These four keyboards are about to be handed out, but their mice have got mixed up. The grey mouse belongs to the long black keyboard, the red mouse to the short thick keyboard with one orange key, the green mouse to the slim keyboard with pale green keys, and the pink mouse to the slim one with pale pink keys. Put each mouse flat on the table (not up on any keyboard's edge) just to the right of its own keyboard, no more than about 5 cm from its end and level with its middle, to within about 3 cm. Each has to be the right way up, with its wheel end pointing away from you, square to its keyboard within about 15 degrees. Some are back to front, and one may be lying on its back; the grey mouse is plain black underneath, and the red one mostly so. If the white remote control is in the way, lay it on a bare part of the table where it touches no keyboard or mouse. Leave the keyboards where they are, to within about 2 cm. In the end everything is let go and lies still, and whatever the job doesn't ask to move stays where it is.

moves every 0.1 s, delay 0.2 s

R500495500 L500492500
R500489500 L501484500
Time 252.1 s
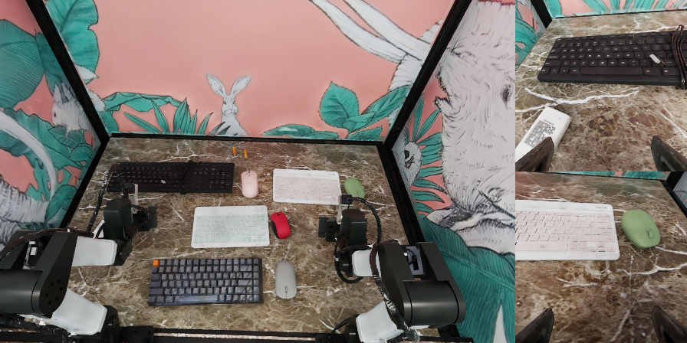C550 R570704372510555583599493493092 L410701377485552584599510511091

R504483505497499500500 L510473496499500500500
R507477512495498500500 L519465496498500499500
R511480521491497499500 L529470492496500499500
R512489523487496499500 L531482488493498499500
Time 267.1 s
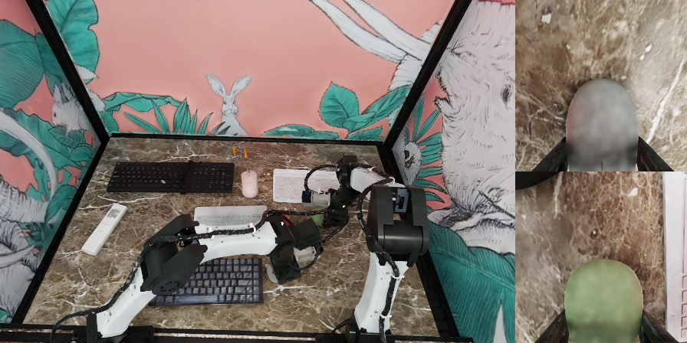C550 R560712375479598506520499598061 L526714332517598506529500404060

R500507496 L502499502501500496490
R500504496 L502499501500500496490
R500503496 L501499501500500497490
R500503496 L501499501500500497490
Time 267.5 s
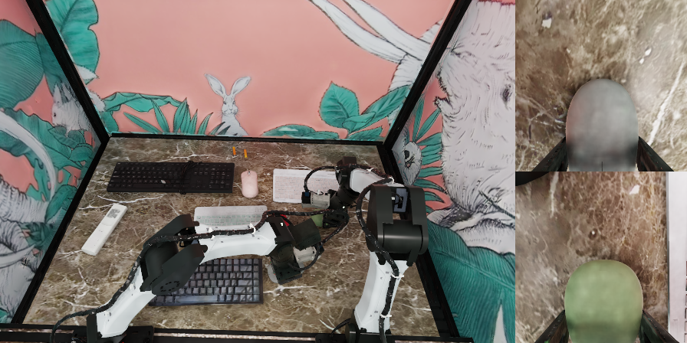C550 R560713375479598506520498598061 L526714332518598506529501404060

R500503496 L501498501500500497490
R500503496 L501498501
R501503496 L501498501
R501501497 L501498501
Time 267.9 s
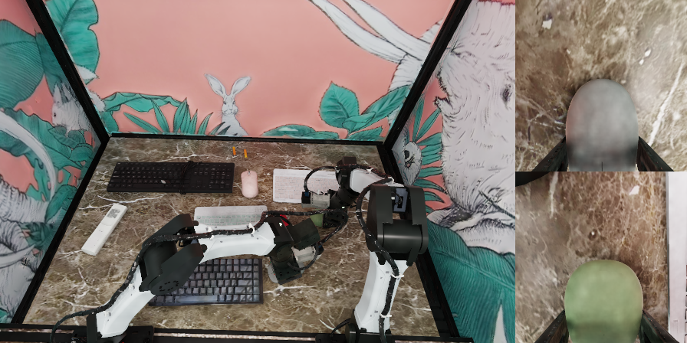C550 R560714375479598506520499598061 L527715332520598506529500404060

R500500498 L501498501
R500500498 L501498501
L501498501
L501498501
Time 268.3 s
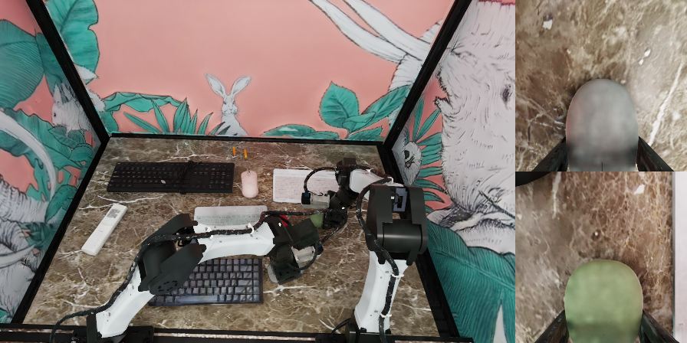C550 R560714374478597505520500598061 L527714332520598506529500404060

R500500499499500500522 L501498501501500499522
R500500499499500500522 L501498501501500499522
R500500500500500500520 L501498501501500499520
L501496501
L502495501
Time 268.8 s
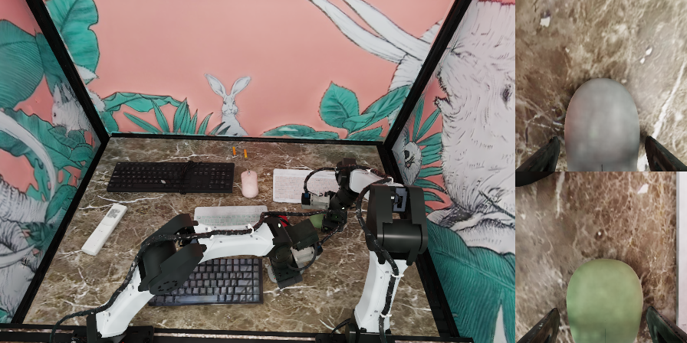C550 R560714374478597504520501598081 L526715332520598506529500404081

L501495501
R500491501 L501488501
R500483501 L500481500
R500469502 L500470500
R501455505 L500460501
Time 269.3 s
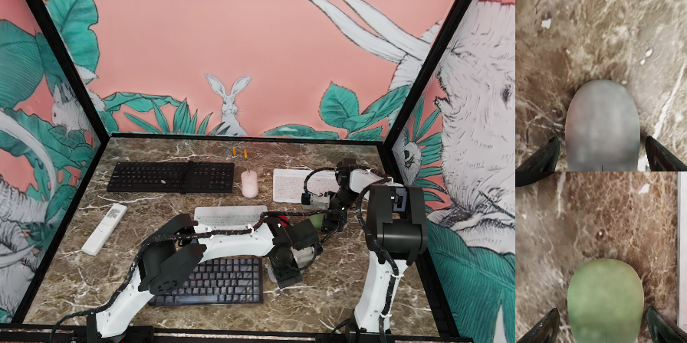C550 R560714373478598502520502598081 L526715332520598506529500404081

R494446510505504499500 L495455501
R488444510506508499500 L487456500
R477454513507515499500 L475465500499500502500
R467465517507521499500 L468473500
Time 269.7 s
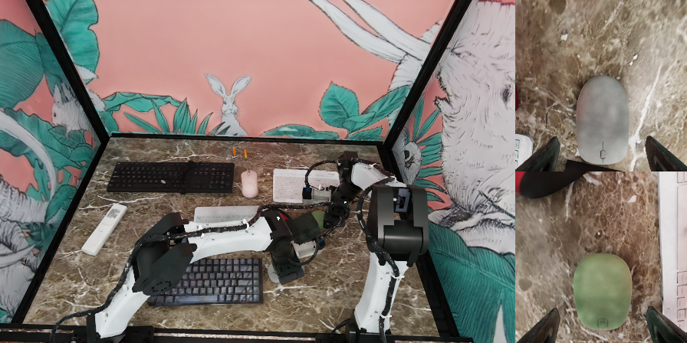C550 R559705375478597503522502598081 L526703332523597507529500404081

R463476520508526499500 L461484499498500504500
R464481526510529499500 L457493496498501504500
R467481532512531500500 L458498495498501504500
R467481535514533501500 L460499496498501502500
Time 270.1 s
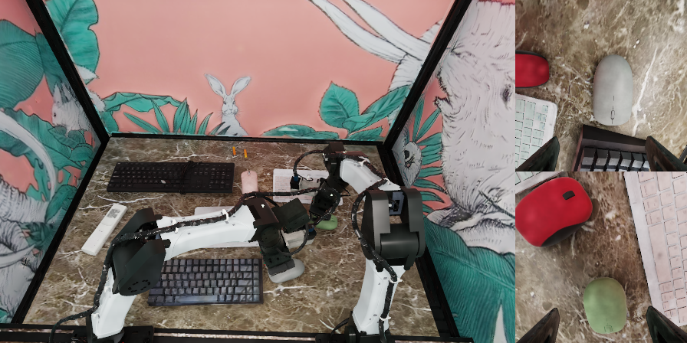C550 R546700377479597508538501593081 L516695334522597508530501405081

R467481537515533502500 L463499498
R465481539516533502500 L464499499
R464482541516533504500 L466499499
R463484542516533505500 L467500499
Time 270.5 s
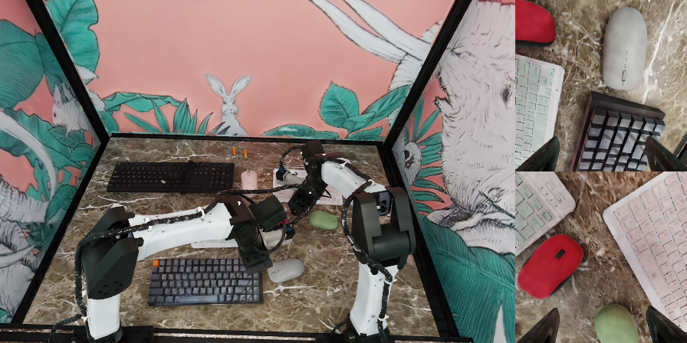C550 R535699382483597518560496580081 L501694334519598507531500405081

R463487542516533506495 L467501499
R463487541516533506495 L467501500
R462485542517532508500 L466501499499502500500
R462482543518532509500 L466501499
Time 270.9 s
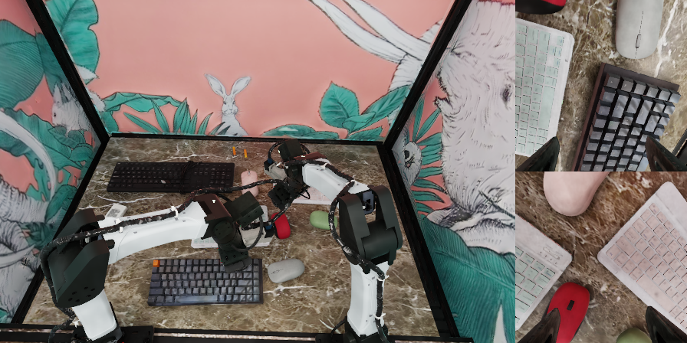C550 R523700389487595530579492561077 L489693334520598507531500405081

R462481543518532510500 L466502498499503501500
R462480543518532511500 L466502498499503501500
R473480535516525509500 L478503497498503501500
R476482533516523509500 L478504496498503501500
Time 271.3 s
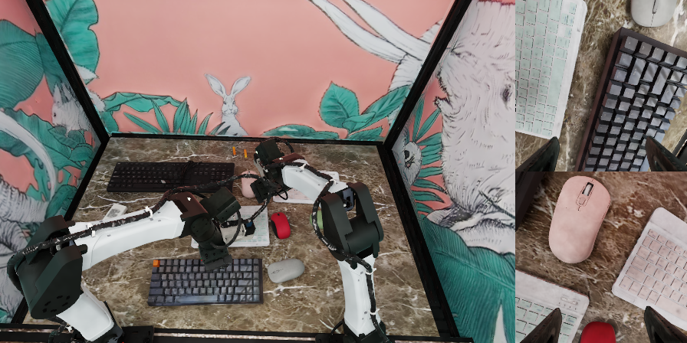C550 R511700396491591540592492539077 L477692336520598508531501405081

R479483531515521509500 L479504495497503501500
R476483533516520509500 L477505494497502501500
R480482528515516508500 L484503495497502501500
R485485524514513507500 L487504493497502501500
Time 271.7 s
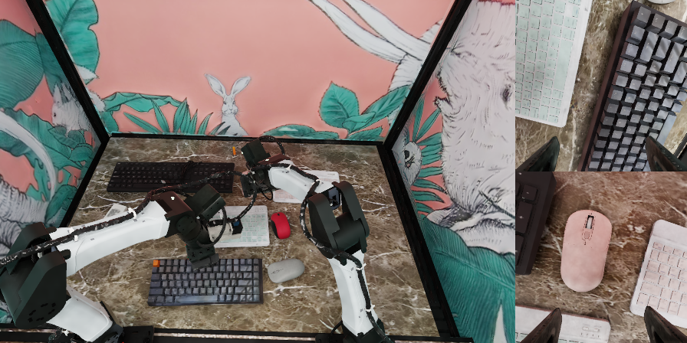C550 R505701401494588547597495523077 L470692336521597509531502405081

R489486524513511506500 L488505493496502502500
R490488524513510505500 L487506493496502502500
R490491523512508505500 L488505494496502501500
R489488521512507505500 L490505493496502501500
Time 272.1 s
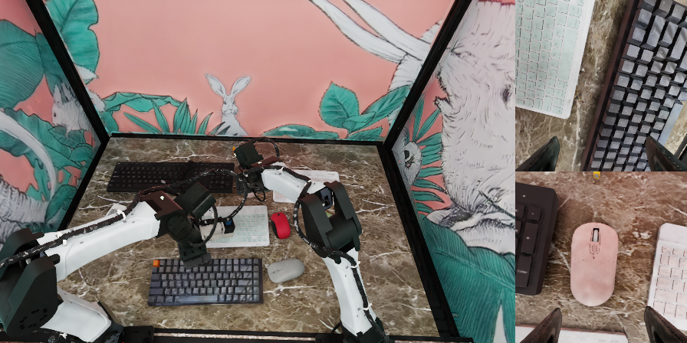C550 R502703402495587550599497515077 L467691337521597509530503405081

R490487520511506504500 L491505493496501501500
R492487519511505504500 L491505493496501501500
R493490518510505503500 L491505493495501502500
R494489518510504503500 L492505493495501502500
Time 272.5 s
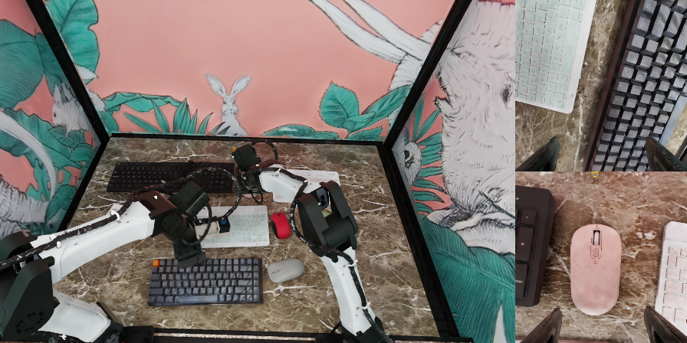C550 R501706403495586551599498512077 L464691337521597510530503405081

R494488517510504503500 L495505493495501502500
R495486516510504502500 L497505493496501501500
R495486515510504502500 L498505493496501501500
R496486514509504502500 L498505493496501501500
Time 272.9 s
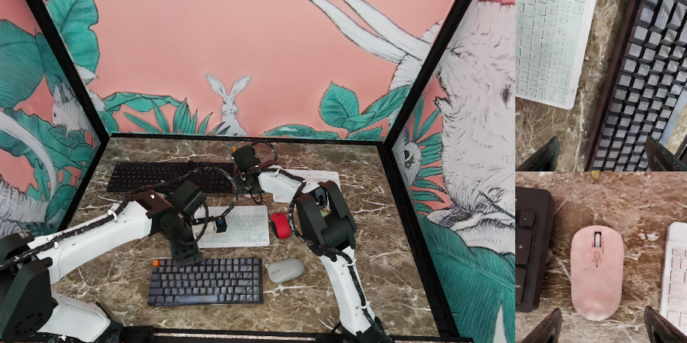C550 R500706404495585552599499512077 L462691337521597509530503405081

R496487514509504502500 L499505493496501501500
R496488512508503502500 L499505494496500501500
R497490510506502502500 L499504495497500501500
R498493506504502501500 L499504497
